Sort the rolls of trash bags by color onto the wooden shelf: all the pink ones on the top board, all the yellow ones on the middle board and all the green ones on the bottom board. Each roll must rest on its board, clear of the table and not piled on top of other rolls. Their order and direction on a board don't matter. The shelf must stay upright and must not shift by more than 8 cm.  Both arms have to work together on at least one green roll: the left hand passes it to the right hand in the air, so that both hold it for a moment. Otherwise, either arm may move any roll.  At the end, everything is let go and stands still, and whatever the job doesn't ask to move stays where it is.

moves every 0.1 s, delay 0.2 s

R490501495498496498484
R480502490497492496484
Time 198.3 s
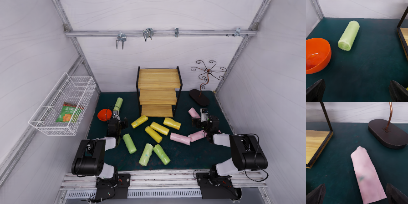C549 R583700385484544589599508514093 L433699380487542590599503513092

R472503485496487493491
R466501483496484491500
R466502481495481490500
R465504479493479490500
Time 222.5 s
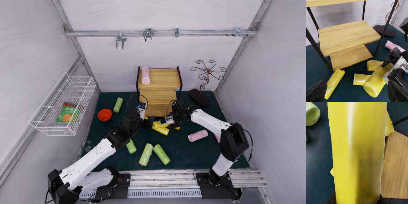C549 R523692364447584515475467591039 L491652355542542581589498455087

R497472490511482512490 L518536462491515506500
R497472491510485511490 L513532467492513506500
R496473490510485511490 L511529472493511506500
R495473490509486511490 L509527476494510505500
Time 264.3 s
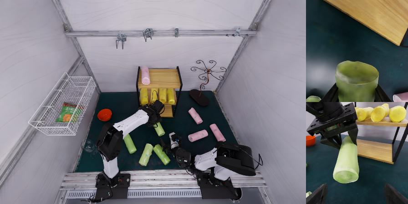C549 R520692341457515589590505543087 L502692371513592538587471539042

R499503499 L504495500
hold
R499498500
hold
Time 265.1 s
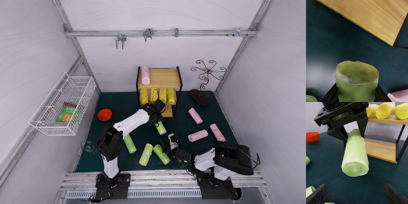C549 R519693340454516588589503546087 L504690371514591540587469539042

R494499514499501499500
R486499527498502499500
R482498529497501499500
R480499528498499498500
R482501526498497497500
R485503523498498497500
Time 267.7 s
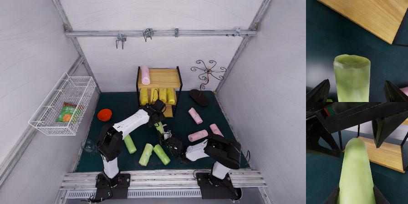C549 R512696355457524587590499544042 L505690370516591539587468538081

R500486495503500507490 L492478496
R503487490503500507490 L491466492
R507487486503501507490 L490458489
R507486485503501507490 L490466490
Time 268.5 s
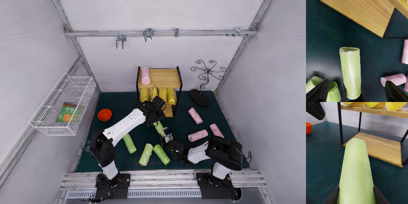C549 R515699351457525587589497545042 L504673361518589541588467534081

R518488498503509510490 L481508474509502516500
R518488498503510510490 L480512472510502517500
R517489501503510510490 L482512472512502516500
R515489503503511509490 L481513475513501515500
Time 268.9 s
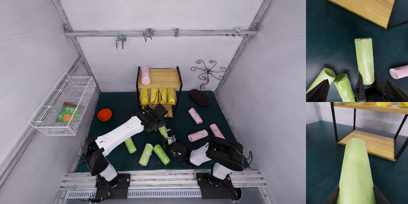C549 R520700349462525589592497540043 L502673347512589545594475524081

R514491506503512509490 L481516474514501515500
R511493504502510508490 L485511487512499511500
R510495507502511507490 L485512488512499511500
R508495510502512506490 L485514486513500511500
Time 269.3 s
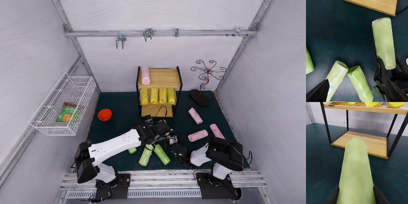C549 R523700350468523592594499533043 L499678334506585552598485514081

R507495512502513506490 L483520478514502513500
R505494510502511506490 L487514486512500510500
R506496511502511505490 L485514489513499509500
R508499513501513503490 L484516487515500510500
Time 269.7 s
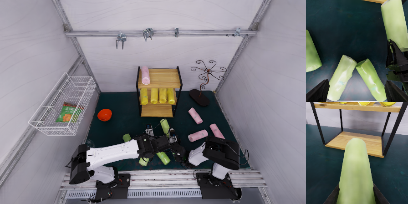C549 R523700353475522594597501526043 L496683324503582558600492506081

R508500516501514502490 L481521480515503512500
R507498513501512503490 L484515488513501509500
R508499513502512502490 L482514490514500509500
R507501514502513502490 L480516488515501509500
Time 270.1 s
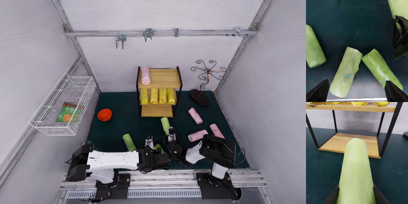C549 R524701357483522596598501518043 L493690315501577564600500498081

R507501516502514501490 L478521483516503511500
R507499513502513502490 L481518490514502511500
R508498511502512502490 L482514495514500510500
R508499509502511502490 L483511498513500508500
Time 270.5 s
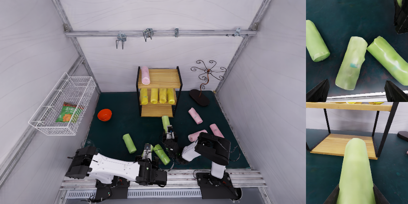C549 R523702361491521597600500509043 L489697307501571570599507492081

R507500509502510502490 L483510497512501508500
R507500508502510501490 L484509499512501508500
R507499506502509502490 L486506502511501508500
R507498505502508502490 L487504504511501507500
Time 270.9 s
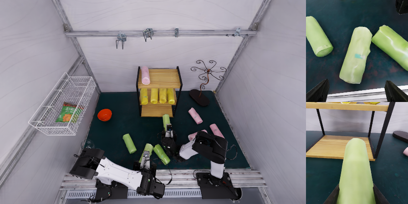C549 R524702364497521598600499503043 L486701303501568574599510490081

R507499504501507502490 L487502505510500507500
R507499504501507502490 L488502505510501508500
R506499504502507502490 L488502505510501508500
R506499504502507501490 L488502505510501508500
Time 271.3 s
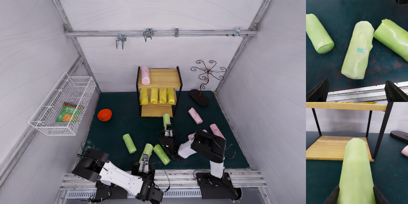C549 R524703365500521598600499500042 L485703301501566575599512489081

R506499503502507501490 L489500506510501508500
R506497503502506502490 L490499509509500507500
R506497502502505502490 L491497510509500507500
R507497501502505502490 L491496511508500507500
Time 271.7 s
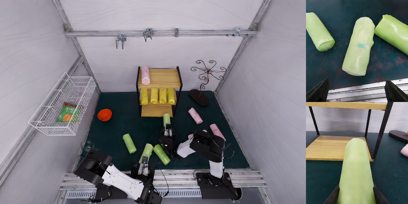C549 R524703366502521598600498498042 L484705299501564577598513488081

R506498501502505502490 L492496511508501507500
R506498500502505502490 L492496511508501508500
R505498500502504502490 L493497509507501507500
R503498500501503502490 L495497506505500505500
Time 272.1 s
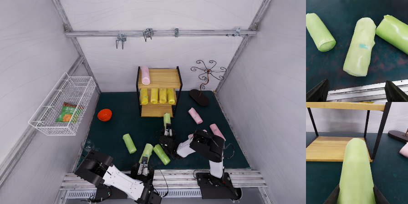C549 R524703366504520598600499496042 L483705300500562578598516488081

R501498500 L497497504503500502500
L499498502
hold
hold
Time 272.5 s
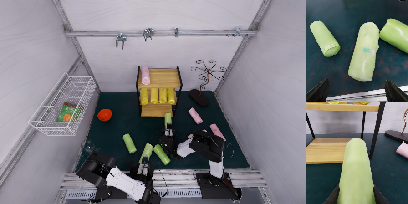C549 R525702366507519598600501493042 L482704301498558581597521488081

hold
hold
hold
hold
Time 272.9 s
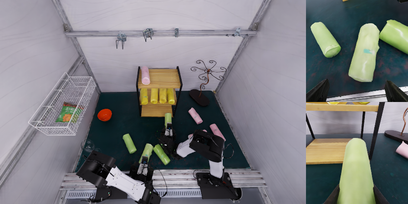C549 R525702366507520598600501493042 L482704302498558581597520488081

hold
R501498515 L501510507
R503497530501499500490 L502519515
R504496541 L504526521
R502499545500497499490 L510526519
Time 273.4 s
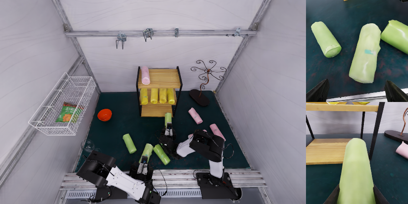C549 R526702370509519598600501491042 L480706304495558581597521491081

R496499544500495499490 L516525516499504497500
R492499543501494500490 L518523514500505496500
R493502543501493500490 L514517510500504498500
R494505543500493500490 L511511505500504498500
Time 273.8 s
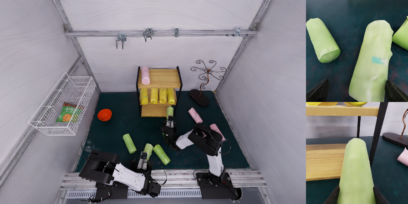C549 R530702385512519597599501488042 L480713311494558581597521493081

R494506544500494500490 L510506502500504499500
R493511543501494500490 L509503501500503498460
R493517540501494499490 L508501501500503498460
R494517526500494499490 L506500501500502499460
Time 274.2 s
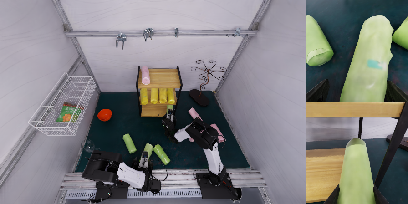C549 R530703399512519597599501488042 L481716312495559581597521491062

R494514520500494500490 L506500500500502499460
R493508518502494501490 L506500500500502498460
R492504517503495502490 L506500500500501498460
R494504514502495501490 L506499500
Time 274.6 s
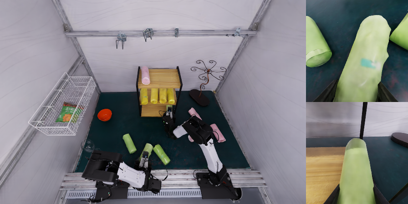C549 R531710406511521597599499489042 L481716312495559581597522490053

R495502508502496501518 L505499500
R494498506502496501518 L505498499
R494497504502496501516 L506490497
R498500502501497500500 L507482495
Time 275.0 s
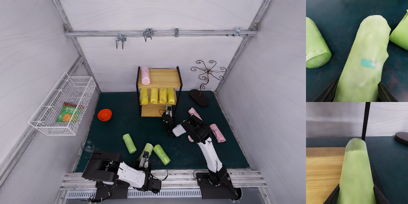C549 R530711409509521597600500491058 L481716312496558581597522489053

R498503493 L508468493
R497504486 L505458491
R497505479 L502455490
R499502468 L497460494501499503490
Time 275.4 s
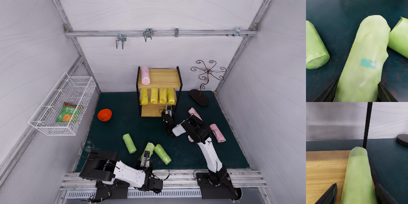C549 R529710409508519598600501491059 L486710311499559581598517489053

R497494459 L492466500502498505490
R494484456502499502500 L491469503503497505490
R506477462502498504521 L494474507504497503490
R522477469500498504521 L496478511505496501490
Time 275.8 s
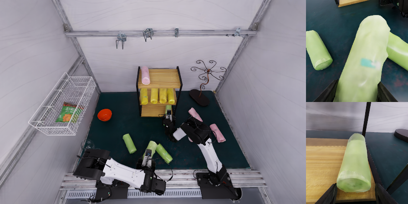C549 R529714398507523597600496494059 L488699310499559581598517489052

R534480473498497503511 L496480515506496501490
R527485482498497503500 L497482513506497501490
R526488485496493502500 L500484515507498500490
R526491483494489501500 L501486518507498500490
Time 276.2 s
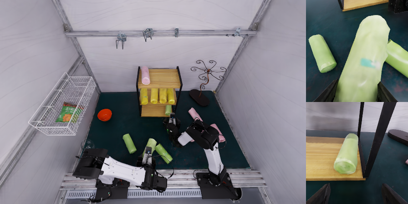C549 R538708388506524597600496494079 L488696313496557582598516494052

R533492479492487500500 L502488521508497499490
R523494483493488499500 L504489517507498498490
R520498482491486498500 L505491518507499498490
R522503480489485497500 L504494520508498498490
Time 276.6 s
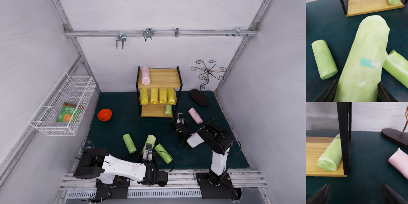C549 R550703384502528596600499499079 L488695318493554584599516498052

R529504475487483496500 L503495524508497498490
R522504479489486497500 L502496519507498499490
R518507477489484497500 L503497519507498499490
R519513473488483496500 L503498521508498499490
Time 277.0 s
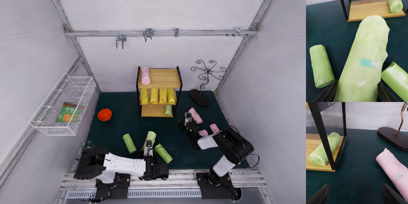C549 R562699381495533594600499506079 L489695324491551586599513503052

R526513469487483496500 L502500525508497499490
R519511474489485497500 L502499520507497500490
R515512473490485497500 L504499520507498499490
R517518469488485498500 L504499521507497499490
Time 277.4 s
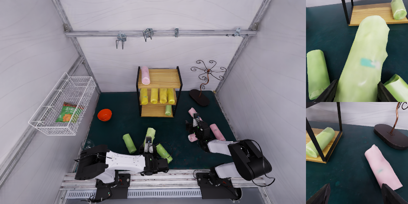C549 R573697376489539591599498513079 L489696331489547587599511507052

R523519465488485498500 L502500525507496498490
R516515471490487499500 L503499521506497499490
R511516470491487500500 L503499521506497498490
R513519468491487500500 L503498522506497498490
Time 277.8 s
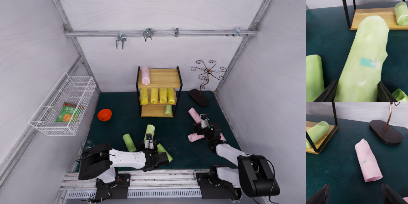C549 R584697370486544589598496517079 L489697337486545588599510511052

R521517465492489501500 L501500526507496498490
R512514470493490501500 L501499521506497498490
R508514470494490502500 L502499521506497497490
R509514470495491502500 L502498523506497497490
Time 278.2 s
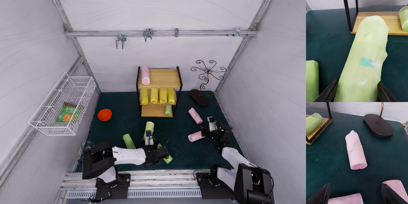C549 R596698364487548587598496518079 L488699344483542589598509515052

R519513468496494503500 L501500526505496496490
R510512473497493503500 L501500521505497497490
R507511474498493504500 L503500521504498496490
R509508474500494504500 L503502522504498496490
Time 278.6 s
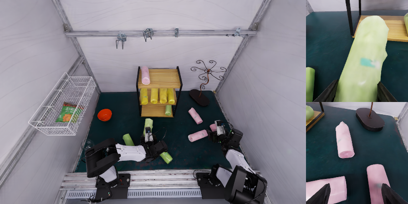C549 R607700356490551586599495515079 L486699351479539589598507520052

R515506473501497504500 L501503525504498495490
R509504479501496504500 L502504521503499495490
R503504483502495505500 L504504518503500495490
R501502486503496505500 L507503516503501494490
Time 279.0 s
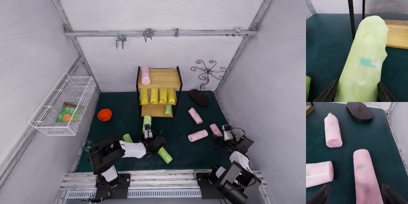C549 R616703348494552585599496509079 L484701358475537590597507524052

R502502487504497505500 L506504514502501494490
R500501490504497505500 L506504512502501495490
R497501492504496505500 L506503510502501495490
R495499494504496504500 L507502509502501495490
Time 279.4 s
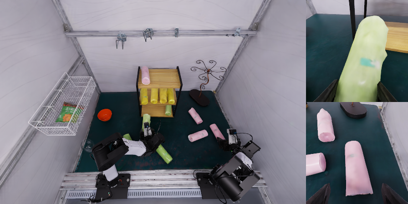C549 R621704344496551586600497506079 L484702362475536590597505525052

R495497495504496504500 L506502508502501495490
R494497496504496504500 L506502507501501495490
R495498496504496505500 L506502507501502495490
R494499497504496505500 L506502507501502495490
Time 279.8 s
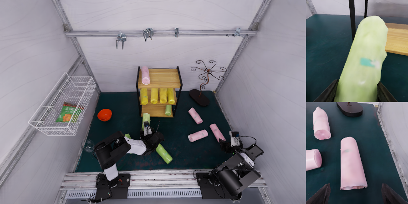C549 R624705342498550586600497504079 L483703364474535590596504526052

R493498498504496505500 L506502506501502495490
R490496500504495504500 L506502504501502496490
R489495501504495504500 L506501503501502496490
R489496501503495505500 L507501502501501496490
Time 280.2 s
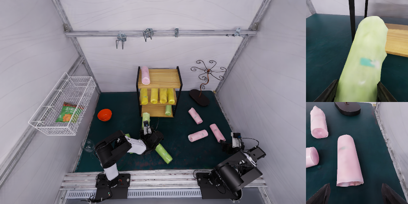C549 R625706341498550587600498503079 L483704365474535590596503526051

R489496501503496505500 L506501502501501496490
R489497501503496505500 L506501502501501496490
R490497500503496504500 L506499502501501496490
R492498500502497503500 L505499502501501496490
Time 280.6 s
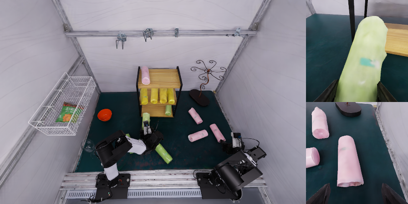C549 R624705341496549587600499505079 L483704365475535590597503526051

R495499500501498502500 L504499501
R498499500 L503499501
R500500500
R501500500
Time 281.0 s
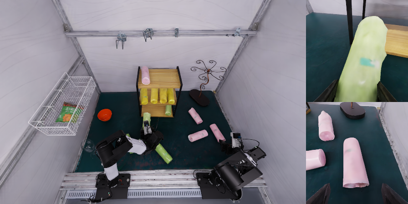C549 R622705341492547588600502508079 L484704366477535591597500525051

hold
hold
R501511511 L500500511500497500490
R501521522 L500500522500493500490
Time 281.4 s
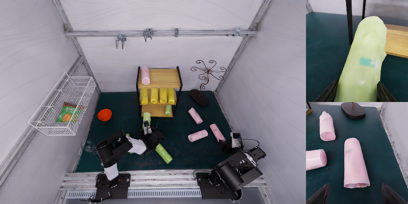C549 R622704341492547588600502508079 L484704366477535591597500525051

R501526525500500499500 L498500527500491500490
R503528523500503498500 L495499533500494501490
R508521522502505495500 L492500535499497502490
R508515520503505493500 L493500535499499503490
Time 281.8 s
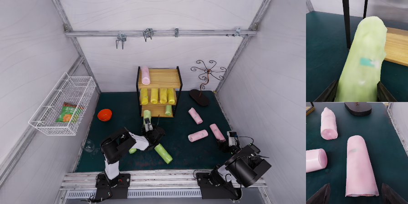C549 R620713347486548586599507512079 L485704374472535589595497531051

R509508514502505494500 L497498539
R510501509503505493500 L501496541500502502490
R509499505502505494500 L502496539500503502490
R504502502500504497460 L501501539500503502490
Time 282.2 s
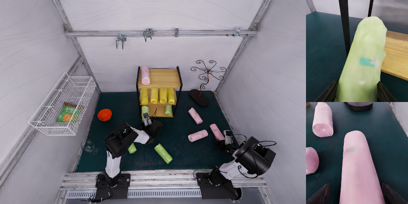C549 R621717351488547587599504511079 L482705386468535588594498535051

R501503500499503498460 L501507539500503502490
R500504499499503499460 L502511534500503502490
R501504498498503499460 L502511529500503501490
R501504498498503499460 L503506519500503501490
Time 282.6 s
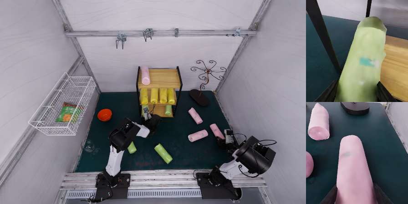C549 R622716352490546588599502511049 L481708398467536588594499535051

R501504499498503499460 L504501515501503500490
R501503498498503499490 L503497510502502500516
R501502498 L502497507502502500516
R501493497 L502496505501501501515
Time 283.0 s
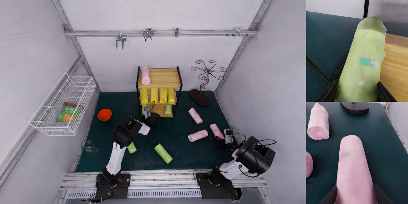C549 R621716352491546588600501510049 L482711402469536588594500534052

R501485496 L500499503
R502471494 L500502494499501502500
R501461494 L500503485498501503500
R500456496501498502490 L500503479498501503500
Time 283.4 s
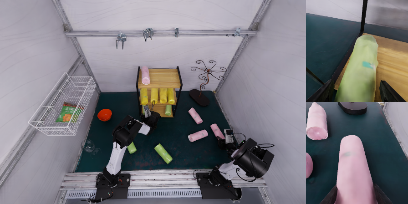C549 R621713351494548588600500507049 L482710403469534589594497534066

R496456499500498503490 L500500469498501503500
R489459503498497504490 L503491463
R485457506498497504490 L504485459
R488466506498497504490 L502485470
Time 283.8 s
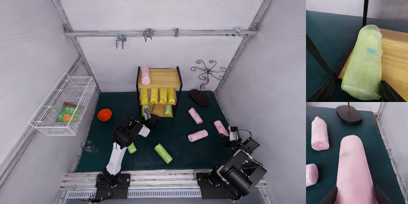C549 R623700351497547588600498505049 L482713396470536588595502532066

R487466509498499504490 L505489471500502500509
R485466512498500504490 L507493470499506501509
R482457517499500502490 L512493465497510502505
R489460513 L511492473498509501500
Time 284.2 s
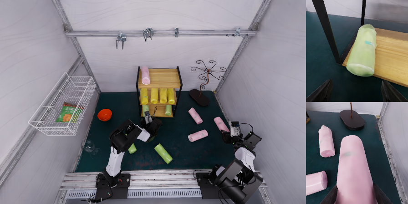C549 R618691354494551586600501507049 L485709387473535590596500529075

R490460514501503500490 L516491477498511501500
R487462516500504501490 L519495478497514501500
R481455520500503500490 L525496474496517502500
R489459516502503499490 L522496480497515502500
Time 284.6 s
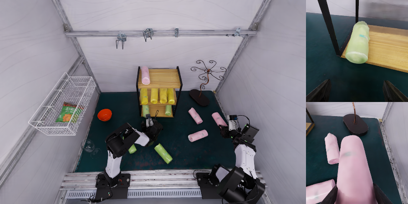C549 R613683359494554584600501506049 L489707380481536591598500520075

R490459515503505499490 L524494482498515502500
R487462515502505500490 L525495483498516502500
R480456519502504500490 L529496480498518502500
R487460516503504500490 L524495483498515502500
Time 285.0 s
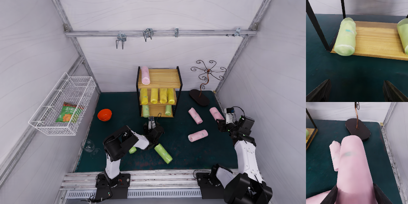C549 R607674364496555583600501504048 L496707375493538592600501507075

R488460515503506500490 L525495484498516502500
R485462514502506500490 L527494485498517502500
R478456517502505500490 L532494483498519502500
R486460513504505500490 L527495485499516501500
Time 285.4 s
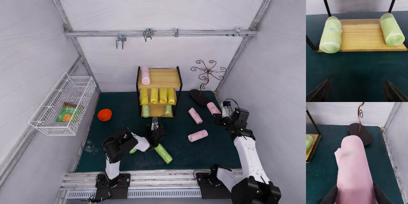C549 R601666369498557582600500502048 L503706371505540592600502493075

R487460511504506500490 L528494486499516501500
R484461509504506500490 L531493486499517500500
R476456512504505500490 L535492485499519500500
R483460509505504501490 L531490487500516500500
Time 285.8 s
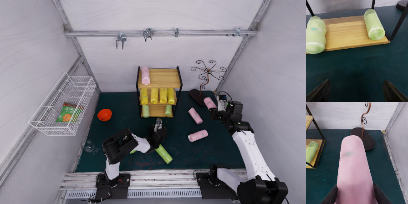C549 R593657373501558582600499499048 L510706368517542589598503479075

R485460507505506501490 L532489488500517499500
R483461505505507501490 L534490488500518500500
R474456506505506500490 L539490486500520500500
R482462505506505501490 L532491488500516500500
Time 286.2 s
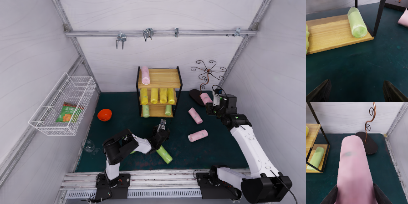C549 R585649375503557582600499497048 L518706365529543585594503466075

R485463502506506501490 L532495486500517500500
R483464500505507501490 L532499485499518501500
R474458501506506500490 L537499484499520502500
R480463501506505501490 L531499486499517501500
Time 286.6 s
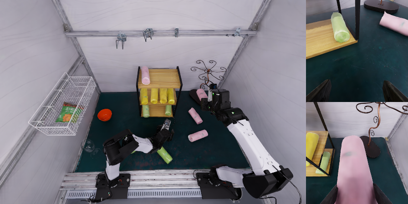C549 R577641376505556583600499495048 L526703363541543580588502453075

R484466498506506501490 L531500484499517502500
R483468496506507501490 L531503483499518503500
R474464496507507501490 L535504481498521503500
R480469497507506501490 L528505483498517503500
